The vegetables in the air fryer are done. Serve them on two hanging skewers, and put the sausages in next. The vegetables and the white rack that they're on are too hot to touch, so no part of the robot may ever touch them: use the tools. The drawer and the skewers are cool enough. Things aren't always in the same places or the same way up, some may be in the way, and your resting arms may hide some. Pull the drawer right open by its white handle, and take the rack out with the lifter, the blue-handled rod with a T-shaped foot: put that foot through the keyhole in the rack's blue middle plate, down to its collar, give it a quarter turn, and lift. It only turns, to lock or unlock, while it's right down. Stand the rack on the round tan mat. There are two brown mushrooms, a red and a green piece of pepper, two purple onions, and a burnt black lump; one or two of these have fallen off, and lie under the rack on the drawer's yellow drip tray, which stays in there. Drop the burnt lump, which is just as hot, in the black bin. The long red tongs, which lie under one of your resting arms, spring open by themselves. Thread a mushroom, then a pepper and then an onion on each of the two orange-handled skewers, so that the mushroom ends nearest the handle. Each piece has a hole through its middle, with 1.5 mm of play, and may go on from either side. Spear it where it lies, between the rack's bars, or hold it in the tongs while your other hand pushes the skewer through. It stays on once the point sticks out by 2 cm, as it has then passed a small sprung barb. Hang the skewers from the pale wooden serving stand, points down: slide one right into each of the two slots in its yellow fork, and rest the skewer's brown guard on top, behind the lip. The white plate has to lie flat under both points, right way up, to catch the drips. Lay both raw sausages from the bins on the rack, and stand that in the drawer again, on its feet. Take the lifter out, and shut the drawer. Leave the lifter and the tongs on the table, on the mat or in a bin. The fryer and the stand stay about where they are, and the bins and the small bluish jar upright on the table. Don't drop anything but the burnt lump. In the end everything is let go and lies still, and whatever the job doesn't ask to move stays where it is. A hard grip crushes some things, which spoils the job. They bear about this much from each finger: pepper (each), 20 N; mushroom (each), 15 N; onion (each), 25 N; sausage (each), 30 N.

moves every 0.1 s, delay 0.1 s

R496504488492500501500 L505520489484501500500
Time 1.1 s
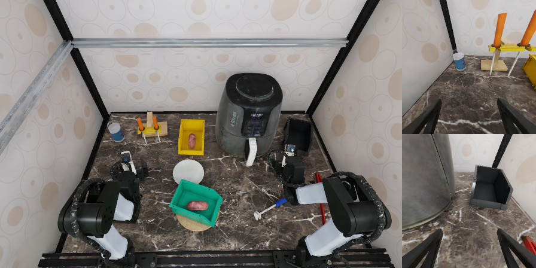C551 R597705381523546586597489480094 L430694374471520593596509528095

R493508475484499502500 L510540477467503500500
R485489465482498503500 L520529468459506500491
R479470460482498505500 L528515464456507499491
R474452462486497506493 L534498466457509498489
R474444463487498506493 L536493463455509498493
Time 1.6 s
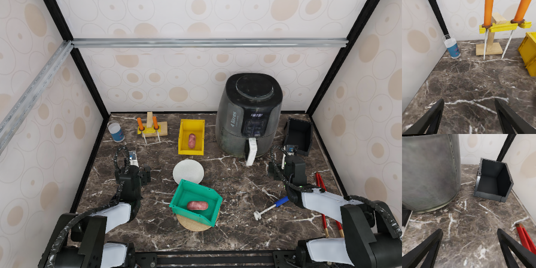C551 R590695372516556581599491487092 L438695369479549585598516516083

R474452467487499506492 L537493459455510499490
R475459470487500505500 L538491456456510498494
R470469480488500504493 L537496452456510498489
R466473488490499504495 L536500450456509499492
R458489505491499503491 L538505446455509499486
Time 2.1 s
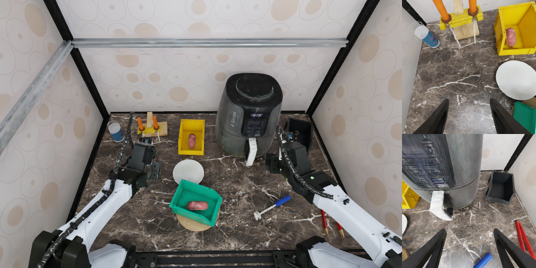C551 R574673365503563578600500496080 L456686361493581558599514492066

R453505518491499502494 L541504443456509499490
R461516520492499500494 L542505443458509499486
R471515517494500499500 L543505444460509499490
R487501511 L539508453466508499488
R494491508 L535509463472508499492
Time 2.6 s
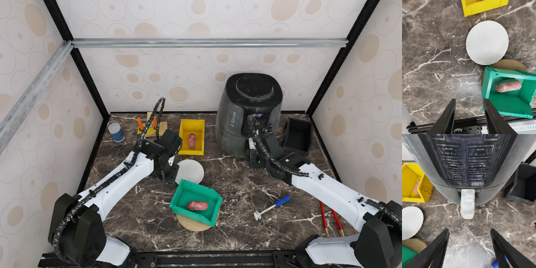C551 R558680371499573569600500502071 L476687347501599516596504471044

R499489504503502500500 L519516474481504500500
R500490503503502500500 L507520482488502502500
R501490503503502500500 L498514487493500502500
R501491503502502500500 L497509489495500503500
R502494502 L498504492497499502500
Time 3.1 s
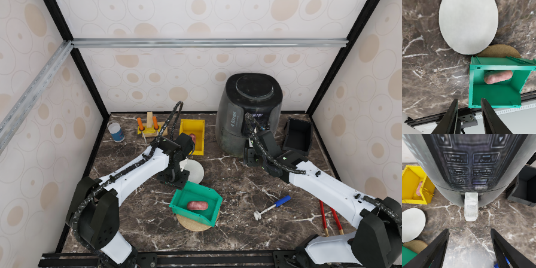C551 R558678372499571570600500501071 L481693343502600502594499467040

R501498500 L498503492497499502500
R501501499 L497503492496499502500
R501502499 L496503491496500503500
L496503491496500503500
L496502492497500502500
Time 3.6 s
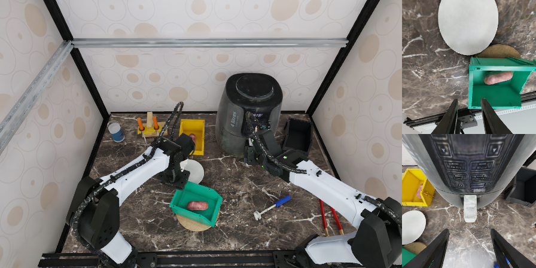C551 R558677372500571570600500500071 L481693342502600502594499467040

L497501494497500502500
L497500496
L499500499
hold
hold
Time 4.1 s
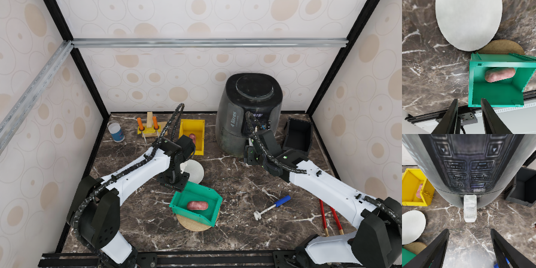C551 R558677372500571570600500500071 L481694341500600499594500467040

hold
L501499501
L501499501
L501499501
L501499501
L501499501
L501499501
R498505508501499501500 L504507504503501498500
R496509517503498501500 L507516507504502497500
R496516523503498501500 L505524505503502498500
R497522526 L504527503502502499500
R499525523501499501500 L502526502
R500524521500499500500 L501525501501501500500
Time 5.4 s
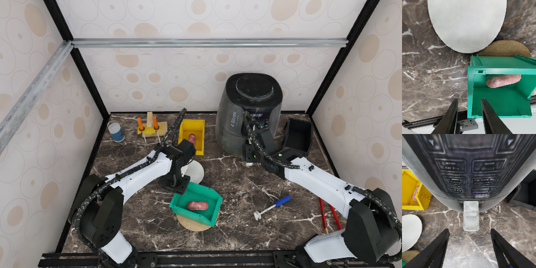C551 R558683379500571571600500500071 L481701340500600500594500466040

R501516513500499500460 L500517500
R500510507500499500460 L500510500500501500500
R499504502500499501460 L500505500
R499503501500499501468 L500504500
R499504501500499501472 L499504500500501500460
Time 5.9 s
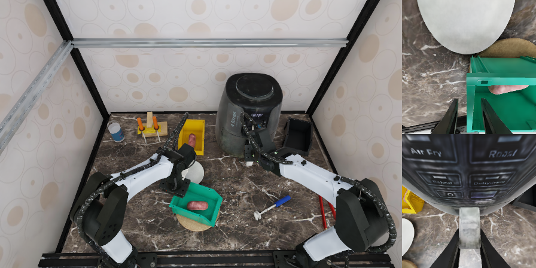C551 R558686382501571570600499499029 L481704340500600500594500466040

R499503501500499501472 L499504500500501500460
R499503501500499501472 L499504500500501500484
R499504501 L499504500
R499504501 L499504500
R499503501 L499503500
R499504501 L499503500
R500504501 L499503500
R501505489500500501490 L498503498
R502505477499501501490 L497503497499501501499
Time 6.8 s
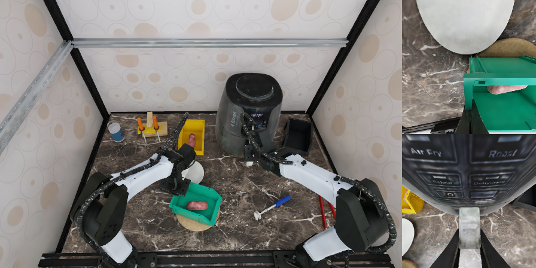C551 R558686382501571570600499499029 L481705340501600500594499466002

R503506461 L496495495498501502499
R506507447497503499490 L495488493497501502499
R507508440496503499490 L495479493497501502499
R508508440495504499490 L496469495
R509508441495504498490 L498463499500500500499
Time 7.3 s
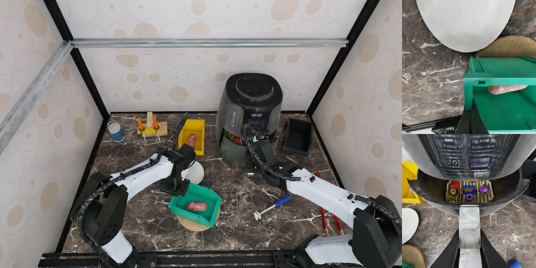C551 R558686366500569572600500500029 L480703339499600497594500465002

R509508442495504498490 L502460504
R508507445496504498490 L502468504503500498499
R508507450496503498490 L501475503504500498499
R507506459497503499490 L500482501503500498499
R506506466497502499490 L500483501503500498499
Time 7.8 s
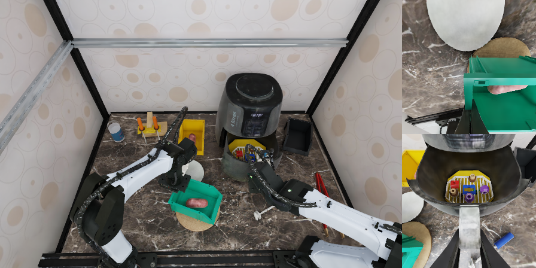C551 R558686348501570571600500499029 L481697340499600497594500465002

R505505472 L500483501503500498499
R504504476498501499490 L500483501503500498499
R503504482498500499490 L500483501503500498499
R502503485 L501484502503499498499
R502502486498499499532 L501487503503499498499
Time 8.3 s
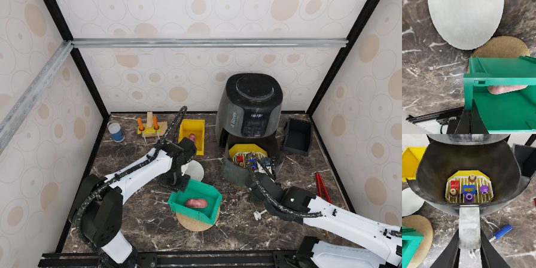C551 R558687344501570572600500499029 L481695340500600499594500465002

R502502486498499499532 L501494502
R503502487498499499527
R506502494
R506502496
R506502496
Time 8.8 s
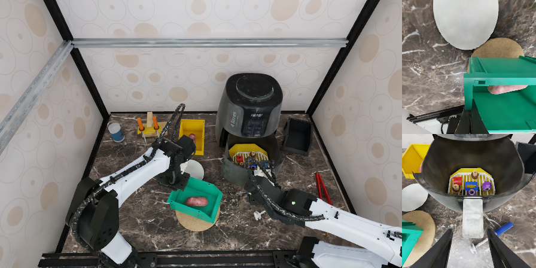C551 R557687341499571571600500501060 L481693340500600499594499465002

R505502497
R506503497499501498500
R508504497498501497500
R508494492497500496500
R508484488496500495500
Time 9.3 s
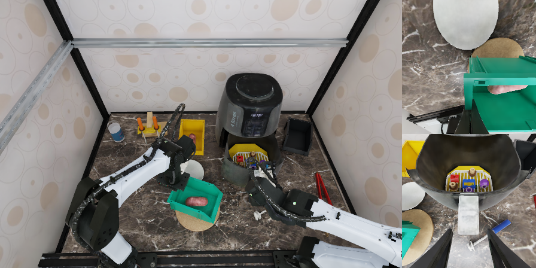C551 R559688339502572569600498500060 L481693340500600499594499465002

R504469489493497496500
R499457493490495498500
R498452503483495499500
R499455511476495498500
R498459522479498499500
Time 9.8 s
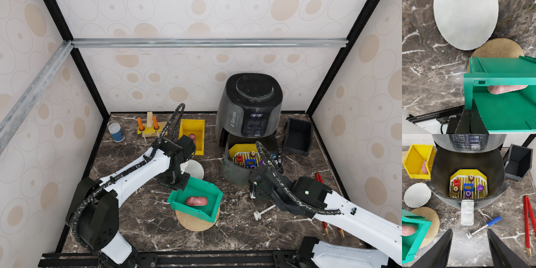C551 R559669341501580561600499499060 L481693340501600500594499465002

R496463526485499501500
R496479513490497500500
R497492503493496500500
R498502495494495499500
R497502496496496499500
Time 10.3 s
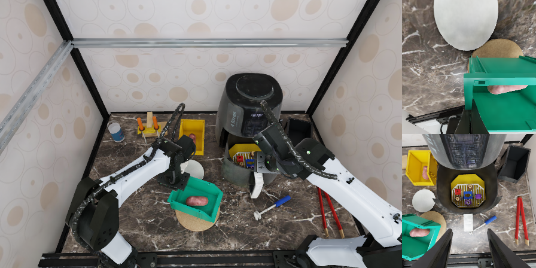C551 R559660348502586551600500497060 L481693340501600500594499465002

R496500499498497500500
R496499500499497500500
R496499501
R496498502
R498499501
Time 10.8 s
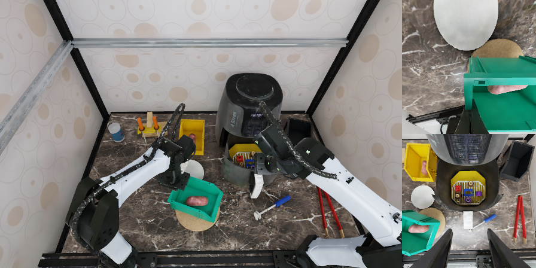C551 R558660347501587549600499500060 L481693340501600500594499465002

hold
hold
hold
R505505496496505504500 L488500502500507501499
R510510491492509508500 L477501504501514501499
R522518486486517512500 L459501507501520502499
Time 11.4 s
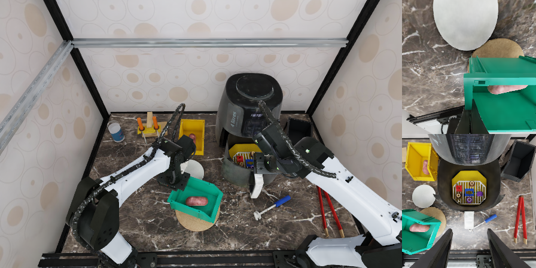C551 R559661347499588547600502498060 L480693341500600500593499462002

R531525481482522515500 L445501507501523502499
R539529478479526516500 L439497508503524501499
R540530476479526517500 L438496508503525501499
R537530477479526517495 L440497507503526501499
R535531478479525516495 L440498507502526502499
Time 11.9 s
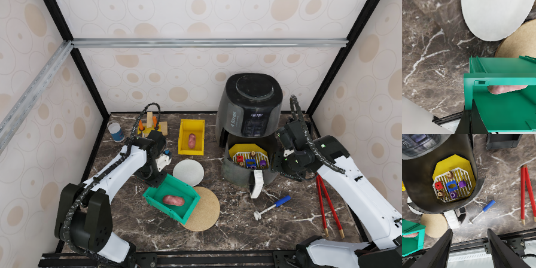C551 R576670343496596528591515462059 L455694346499600500585501447002

R529531481480524516495 L441499506502526502499
R526532482481523515500 L441498506502526502499
R520537486481522515500 L441499506502526502499
R516540489481522516500 L441499507501526502499
R507552494478522518494 L442499509501525502499
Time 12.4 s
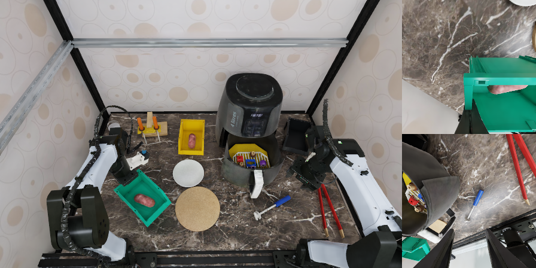C551 R589681340485598509570517431054 L429695348498600502572503431002

R499563499476523519494 L442498512501525501499
R490571501476520518494 L441497514502523501499
R485571501477517516500 L441498514502522501499
R487557497484511511500 L450503514503518502499
R491544494490507506500 L458508513504515502499
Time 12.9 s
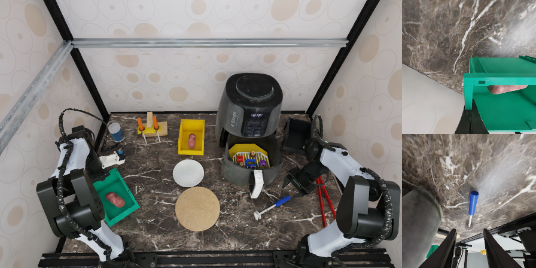C551 R589707341467593485551504414046 L404696353496600503559505419002

R494524490494504503500 L476517510503510501499
R496511488494503503500 L488524508502506500499
R496505487494503503500 L498523504501504499499
R496504485493503503500 L503522499500503498499
R496504485493503503500 L505518496499502497499
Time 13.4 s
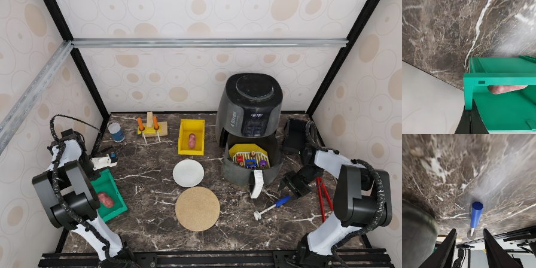C551 R588712341466593486549505413046 L397704356495600505554507416002

R496504485493502502500 L505516496499502497499
R496504485493502502500 L504514496499502498499
R496504484493502502500 L503513495498502498499
R496503486493502502500 L503512496499502498499
R497501489494502502500 L503512497
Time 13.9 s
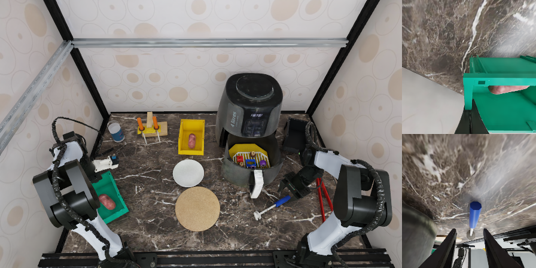C551 R588713339465592483548503412046 L398705355496600505554506416002

R498500493496501501500 L502512497499502498535
R499499495 L502511497499502498535
R500499497 L503509497499502498522
L502505497
L502502498
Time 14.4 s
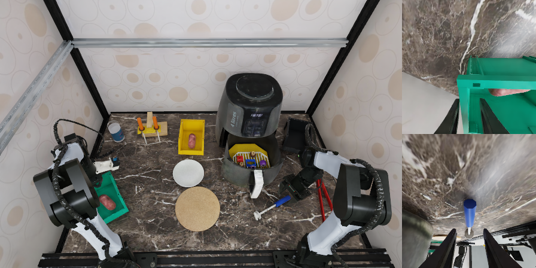C551 R587713338464591480547500412046 L398708355497600504553505415036

hold
L503500497498500499500
L504500495497500498500
L505489492496500498500
L507478490495500497500
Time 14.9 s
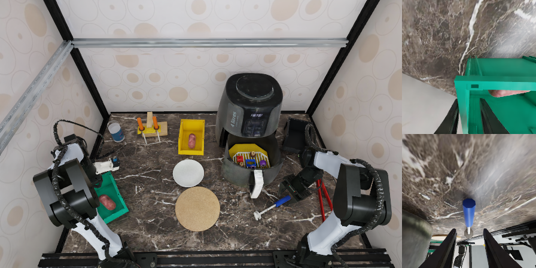C551 R587713337464591480547500412046 L399708354498600503552504415036

L505463495498500499500
L503450502501501501500
L516455509506506503500
L531463514509512505500
L556477516510519506500
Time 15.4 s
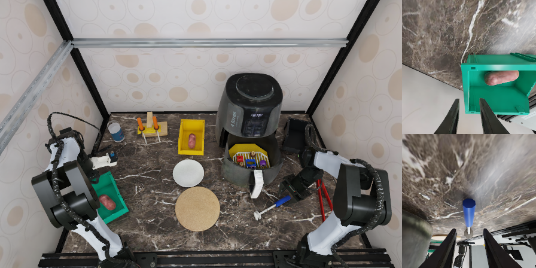C551 R587713337464591480547500412046 L401697356497600505549506413036

L571489517510524506500
L577496517511526505500
L573496520514524506500
L569494522518522505495
L567493523521521504495
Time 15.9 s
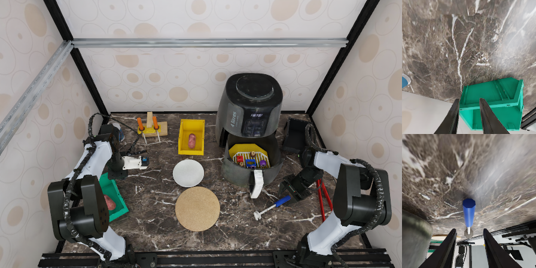C551 R587713337464591480547500412046 L434698359498599515512515402034

L568493524526520502495
L572493525530520499500
L574493521535519496500
L576492520540518492500
L571493513540517489500
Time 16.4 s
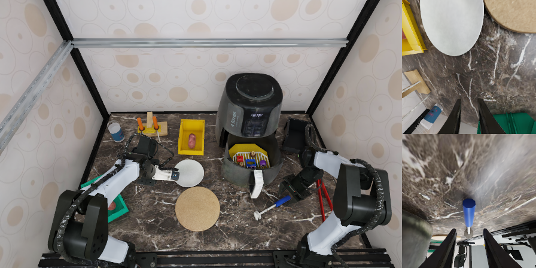C551 R587713337464591480547500412046 L463705359510592539478540411030

L568492510539516487500
L553496505529512489500
L540499501520509492500
L525490509516503493500
L515486513512499494500
